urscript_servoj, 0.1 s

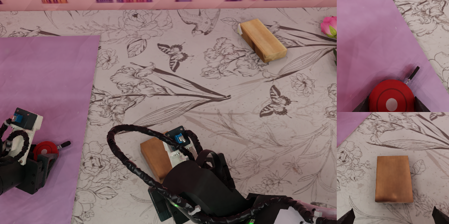R joints 61 94 42 8 24 22, 256 12 80, 68 37 -63, 48 -88 0, 90. L joints 8 88 19 23 22 22, 320 286 23, 69 -28 -67, -38 -92 -1, 50. Camera -3 -1 703, 53 5 -85, 2 -100 -4
servoj([1.0652, 1.6339, 0.7257, 0.1433, 0.4243, 0.3782]) # right
rq_move(5) # right
servoj([0.1477, 1.5368, 0.3336, 0.3964, 0.3816, 0.3849]) # left
rq_move(115) # left

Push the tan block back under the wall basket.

servoj([1.0640, 1.6398, 0.7284, 0.1417, 0.4199, 0.3730]) # right
rq_move(4) # right
rq_move(211) # left
